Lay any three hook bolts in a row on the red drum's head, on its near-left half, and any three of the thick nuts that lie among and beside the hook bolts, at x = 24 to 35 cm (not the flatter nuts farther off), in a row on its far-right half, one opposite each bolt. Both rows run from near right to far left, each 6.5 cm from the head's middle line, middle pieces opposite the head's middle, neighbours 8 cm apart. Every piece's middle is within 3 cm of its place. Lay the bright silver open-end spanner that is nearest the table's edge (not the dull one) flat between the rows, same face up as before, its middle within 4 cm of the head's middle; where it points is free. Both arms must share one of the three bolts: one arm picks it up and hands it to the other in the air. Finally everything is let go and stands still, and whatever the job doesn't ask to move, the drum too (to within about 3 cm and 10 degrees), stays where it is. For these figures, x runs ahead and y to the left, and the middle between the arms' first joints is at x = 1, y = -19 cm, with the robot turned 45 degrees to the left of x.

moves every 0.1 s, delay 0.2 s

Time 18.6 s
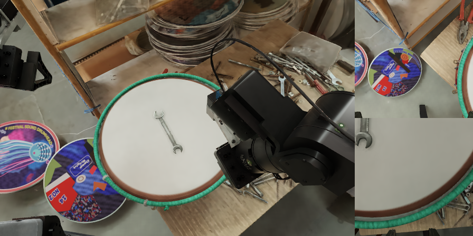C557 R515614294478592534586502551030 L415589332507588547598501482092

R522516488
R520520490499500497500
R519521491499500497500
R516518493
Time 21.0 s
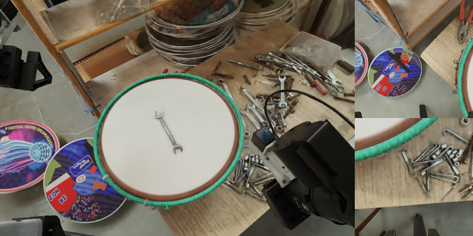C557 R532622283479591535585500552030 L415589332507588547598501482092

R513513500499491499500 L523501485500495493500
R517518498499485499488 L533502477500492489500
R514517496499480500488 L535501473500488486500
R512517495500477501494 L534501474500486485500
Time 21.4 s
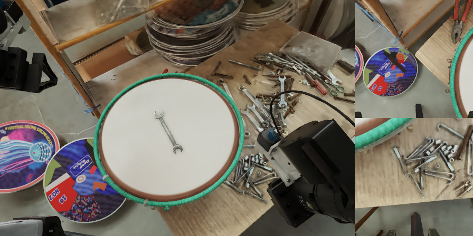C557 R536626284480592534586499552027 L420590329510588547598498482092

R510518495500475501500 L533502476499484485500
R510518494500474502500 L533503477499484485500
R509518494500474502500 L531504478498483485500
R504516496501475502500 L529504479498482486460
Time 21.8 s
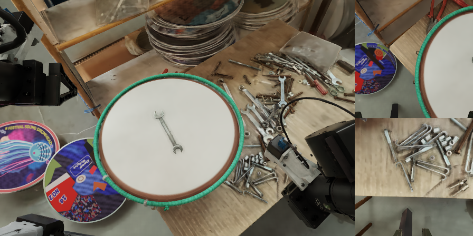C557 R543633284478593529578499563018 L433589320519586548598485488092

R498514497501476503500 L525503482498483487460
R495512498501479503500 L520503486499484489465
R495510498500482503500 L514503490499485491483
R495508498500485502500 L510503492499486493492
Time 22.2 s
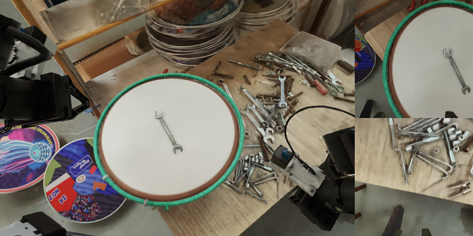C557 R547639284473593525566499576018 L445590312526583549596472497049

R495504498501488502500 L505503496500489495500
R493505499501491503500 L501502499500491497500
R492506499501494503500 L498502501501494499500
R492507499500496503500 L497501501501496499500
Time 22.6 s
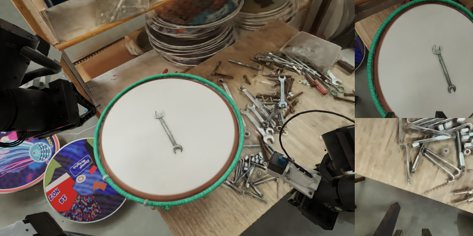C557 R547643284471593521557499582018 L449590309527582550594465506037

R492507498499496503500 L498502501
R491507499499497503500 L498502500
R491507498499497503500 L498502500
R491505497499497503500 L498501500
